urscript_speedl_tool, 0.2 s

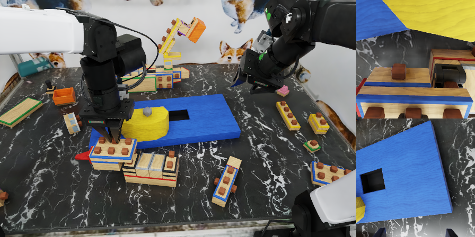R 168 329 491, -32 84 44, 92 38 -6, 51. L -149 391 369, 1 100 -7, 100 -1 -7, 13. Camera 505, 0 67 74, 100 0 0

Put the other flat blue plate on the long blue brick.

speedl(in_tool([0.000, 0.000, 0.000, 0.00, 0.00, 0.00]), a=5) # right
rq_move(113) # right
speedl(in_tool([0.003, -0.005, 0.021, -0.01, 0.00, -0.01]), a=5) # left
rq_move(255) # left
